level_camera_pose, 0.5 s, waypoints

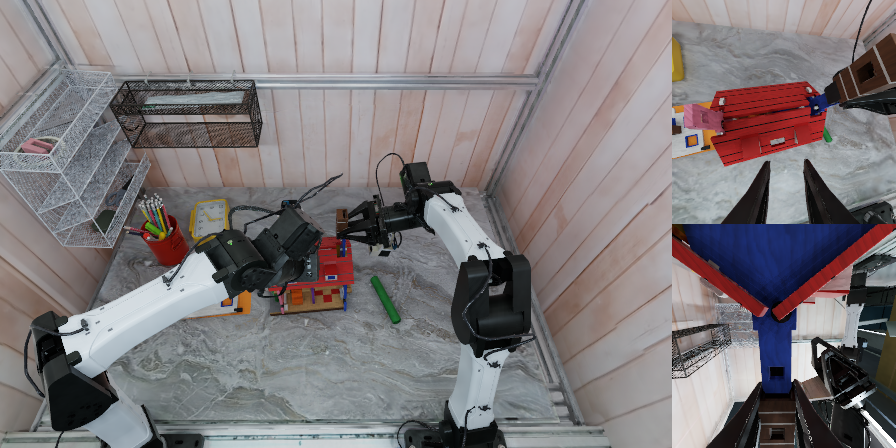R 18 617 496, -97 22 -8, 8 -3 -100, 29. L -63 625 417, 23 78 58, 97 -21 -11, 35. Camera 877, 0 77 64, 100 0 0
R504654374403522492508497400029 L484656354523578558597479489035

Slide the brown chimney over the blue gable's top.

R505658374403523492508498400017 L484656354523578558597479489034
